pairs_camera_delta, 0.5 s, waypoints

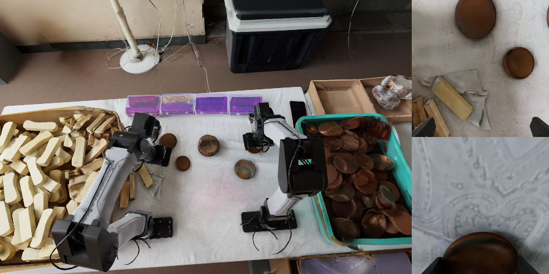R 214 35 941, 0 33 95, 99 -15 6, 71. L -186 75 793, 6 25 97, 99 14 -10, 94. Camera 872, -2 -47 -88

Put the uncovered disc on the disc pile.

R: position x=+0 y=+0 z=+2 rotation rx=+0.0 ry=-0.2 rz=-0.3 grip=+24 | L: position x=+0 y=+0 z=+0 rotation rx=+0.1 ry=+0.0 rz=+0.0 grip=+1
